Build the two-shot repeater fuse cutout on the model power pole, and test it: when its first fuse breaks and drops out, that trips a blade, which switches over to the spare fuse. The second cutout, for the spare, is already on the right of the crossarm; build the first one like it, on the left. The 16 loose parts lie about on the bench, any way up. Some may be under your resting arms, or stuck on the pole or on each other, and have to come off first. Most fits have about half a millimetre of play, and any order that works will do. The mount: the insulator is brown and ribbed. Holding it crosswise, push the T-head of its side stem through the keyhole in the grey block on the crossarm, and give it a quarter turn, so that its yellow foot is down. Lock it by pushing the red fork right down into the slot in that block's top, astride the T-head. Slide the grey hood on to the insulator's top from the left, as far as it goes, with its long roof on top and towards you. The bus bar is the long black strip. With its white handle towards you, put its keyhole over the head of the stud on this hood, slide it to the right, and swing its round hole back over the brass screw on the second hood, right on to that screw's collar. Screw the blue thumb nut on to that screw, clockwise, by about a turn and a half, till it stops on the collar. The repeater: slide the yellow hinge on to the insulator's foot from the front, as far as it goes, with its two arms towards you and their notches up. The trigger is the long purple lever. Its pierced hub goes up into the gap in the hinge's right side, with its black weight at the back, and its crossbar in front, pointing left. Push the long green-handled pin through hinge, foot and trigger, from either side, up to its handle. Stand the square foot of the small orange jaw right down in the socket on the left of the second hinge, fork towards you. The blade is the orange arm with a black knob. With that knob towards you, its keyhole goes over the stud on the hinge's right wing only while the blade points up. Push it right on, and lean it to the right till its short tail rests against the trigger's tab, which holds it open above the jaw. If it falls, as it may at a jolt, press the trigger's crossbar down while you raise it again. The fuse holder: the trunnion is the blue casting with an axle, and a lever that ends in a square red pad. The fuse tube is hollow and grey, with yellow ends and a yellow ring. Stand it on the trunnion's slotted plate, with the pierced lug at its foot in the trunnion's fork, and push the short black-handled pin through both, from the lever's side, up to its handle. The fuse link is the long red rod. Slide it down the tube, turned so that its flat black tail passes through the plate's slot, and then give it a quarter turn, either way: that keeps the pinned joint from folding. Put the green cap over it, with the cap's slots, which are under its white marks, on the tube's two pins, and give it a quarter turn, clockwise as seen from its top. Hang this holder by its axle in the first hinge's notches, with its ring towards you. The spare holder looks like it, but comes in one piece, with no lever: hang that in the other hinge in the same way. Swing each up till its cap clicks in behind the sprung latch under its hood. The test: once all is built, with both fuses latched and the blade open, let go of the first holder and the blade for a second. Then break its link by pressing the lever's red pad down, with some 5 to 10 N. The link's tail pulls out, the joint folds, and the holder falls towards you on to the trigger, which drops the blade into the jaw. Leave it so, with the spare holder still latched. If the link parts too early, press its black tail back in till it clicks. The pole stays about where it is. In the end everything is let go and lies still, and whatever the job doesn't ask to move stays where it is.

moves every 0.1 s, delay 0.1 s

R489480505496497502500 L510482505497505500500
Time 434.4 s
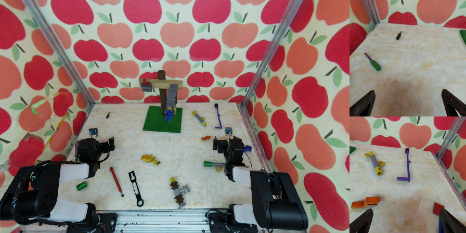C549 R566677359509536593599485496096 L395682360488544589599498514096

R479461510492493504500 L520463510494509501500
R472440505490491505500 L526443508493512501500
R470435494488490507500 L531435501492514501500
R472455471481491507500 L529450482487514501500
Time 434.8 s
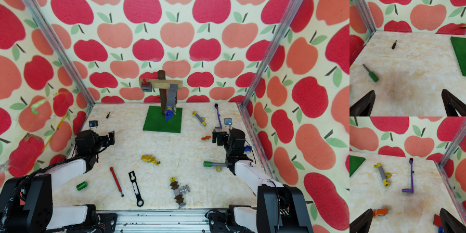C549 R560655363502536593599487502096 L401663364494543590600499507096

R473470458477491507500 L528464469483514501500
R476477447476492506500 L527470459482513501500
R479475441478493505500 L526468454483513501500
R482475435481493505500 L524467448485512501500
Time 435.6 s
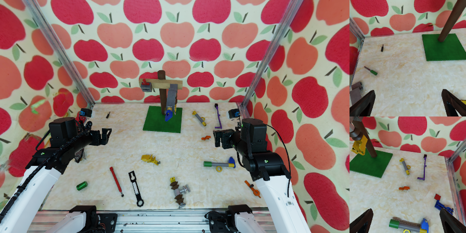C549 R550629334488557581598497517096 L413636342511558581599501486096

R493499460489497503500 L511492466492507500500
R494500474492498503500 L509492471494506500500
R496502485495498502500 L508492474496505500500
R497500492497499502500 L507490476497505500500
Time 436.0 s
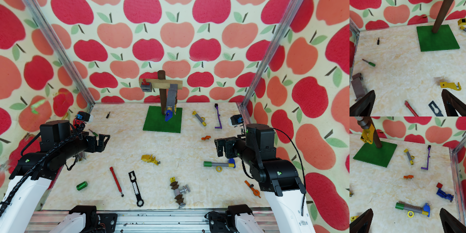C549 R550629325486563576598499519096 L415634333514564576598500482096

R497497495 L507488478499505500500
R497495496 L506488482499504500500
R497494497 L506490485500504500500
R497494497 L506491487500504500500
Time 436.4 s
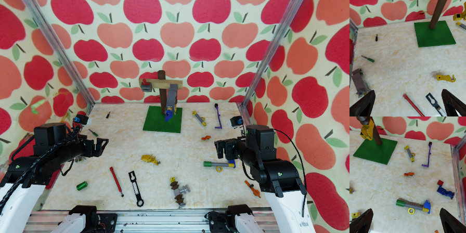C549 R550630325486564575598499519096 L416632328515566574598500480096

R497494498 L505491487500504500500
R497494498 L505489487501504499500
R497493498 L505489489501504499500
R497494498 L505491491501503499500
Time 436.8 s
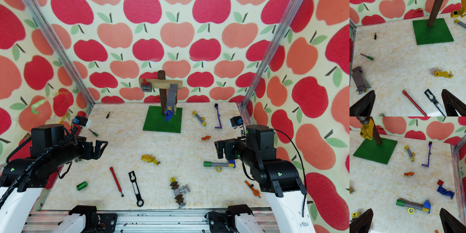C549 R550630325486564575598499519096 L416631326516567573598499479096

R497494498 L504492494501503500500
R497494498 L504493496502502500500
R497494498 L503492497502502500500
R497494498 L503492497503502500500
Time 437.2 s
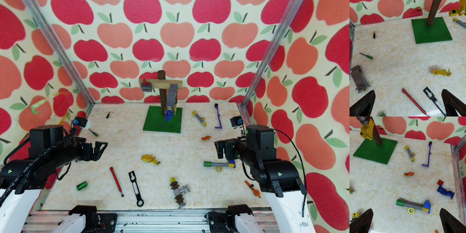C549 R550630325485564575598499519096 L417631325517567572598499478096

R497494498 L502492498
R498496498 L502492498503502500500
R498498499 L502492498
R499499499 L502492498
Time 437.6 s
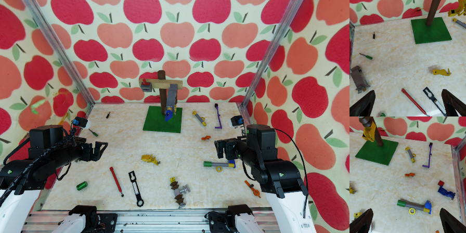C549 R549629325485564575598500520096 L416631324517567572598499478096

L502492498
L502492498
L502492498
L502492498
L502493498
L502495499
L501498499
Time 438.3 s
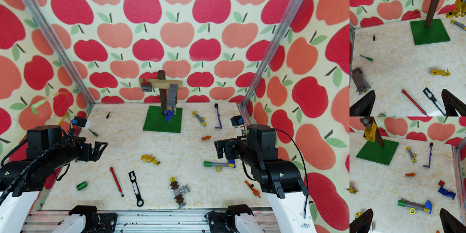C549 R549628324484564575598501520096 L417629324518565574597500476096

hold
hold
hold
hold
hold
L501499500500499499500
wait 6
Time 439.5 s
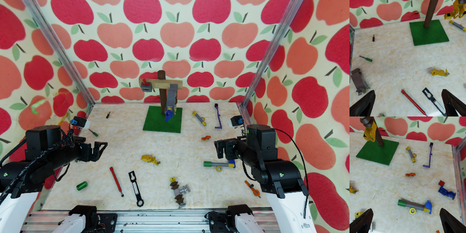C549 R549628324484564575598501520096 L417629324519565574597499476096

hold
hold
hold
R499500500
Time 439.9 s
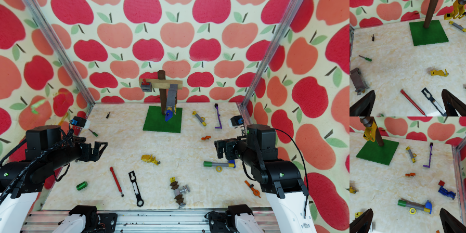C549 R549628324484564575598501520096 L417629324519565574597498477096

hold
hold
hold
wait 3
R505510504498496493460
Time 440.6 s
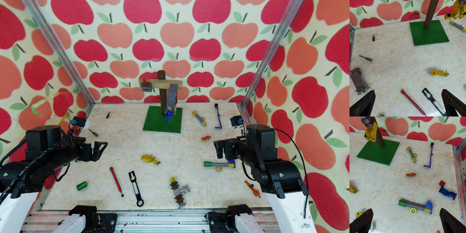C549 R548628324483564575598501521096 L417629324518565574597499477096

R509519507496492486460
R511528509494488481468
R512536511491486478489
R512540510490484477494
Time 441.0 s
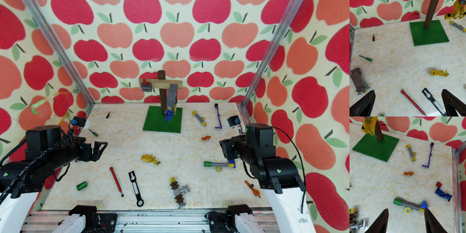C549 R550633326486569571595490529046 L417629324518565574597499477096

R513538509491483477500
R514537507492482478500
R514536506492481479500
R514536505491480480500
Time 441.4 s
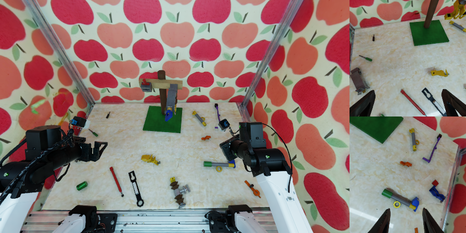C549 R553642328489577563587477544046 L417629324518565574597499477096

R513538504490479480500
R514539501490478481500
R514539499489478482500
R514538497489477483500
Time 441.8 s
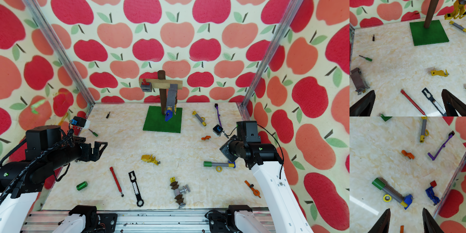C549 R556652330492584554572468561046 L417629324518565574597499477096

R513538496489477484500
R513539494488476485500
R513539492488476485500
R513539490487475486500
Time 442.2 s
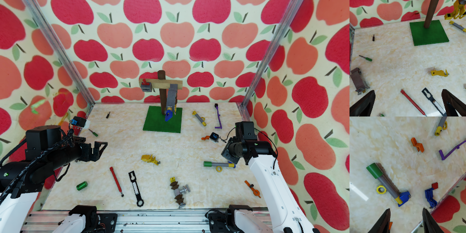C549 R560662330495590543549465580046 L417629324518565574597499477096

R513539488487475487500
R513538486486475489500
R512538484486474490500
R511537483486475491500
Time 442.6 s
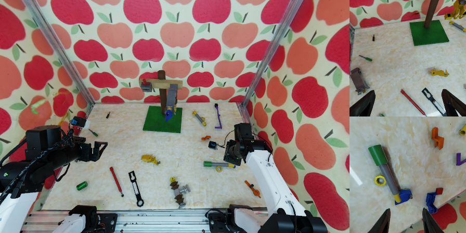C549 R563671329497595532526470592046 L417629324518565574597499477096

R509535482487477493500
R507530483489481495500
R505526486491488497500
R503523489493492498500
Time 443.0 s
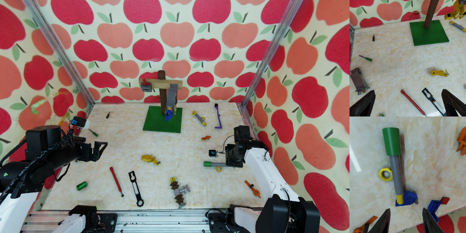C549 R565678327497597524507476597046 L417629324518565574597499477096

R502522491494496499500
R502522490494497499500
R501521490495498500500
R501521490495499500500
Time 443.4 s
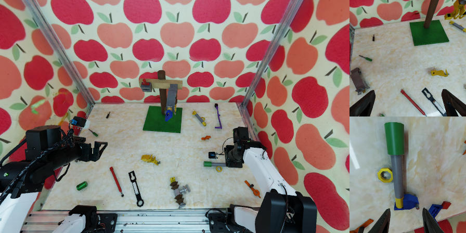C549 R565681327498597524504476597046 L417629324518565574597499477096

R501520490494499500500
R500517490494499500500
R501515489494499500500
R501513487494499500500
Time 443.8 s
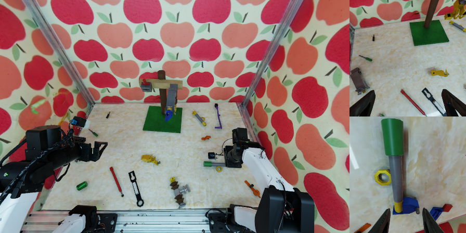C549 R565683329498597525504476597046 L417629324518565574597499477096

R501513486494500500500
R500513485494499500500
R500513485493499500500
R501512486493499500500
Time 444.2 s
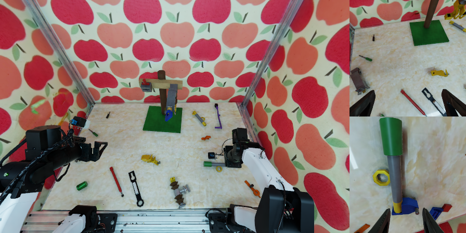C549 R565683329498597525504475597046 L417629324518565574597499477096

R501511486494500500500
R501511486494500500500
R501511486494499500500
R501511486494499500500
R501511486494499500500
R500511486494499500500
R500511486494499500500
R501511486494499500500
R501511486494500500500
R501511486494499500500
R500511486493499500500
R500511486493499500500
R500511486493499500500
R500511486493499500500
R500511486493499501500
R500510486494499501500
R500508489496500501500
R500506491497500500500
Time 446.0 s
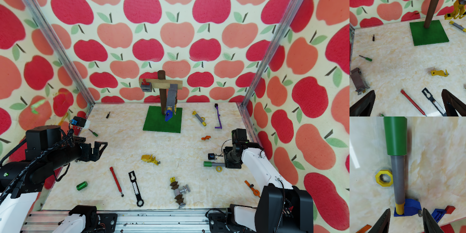C549 R565685327498597522503478597046 L417629324518565574597499477096

R500504492
R500503493
R500503493
R500503493
R501503494
R501503493
R501503493
R500503494
R500503494
R500503493
R500503493
R499510494497500501500
R498517494496500502500
R497522496496500502500
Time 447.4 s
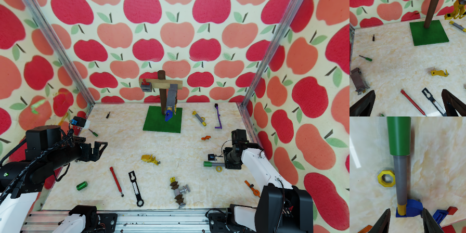C549 R565687326498598520503480598046 L417629324518565574597499477096

R497522498497500501500
R497517500
R497513501
R498512501
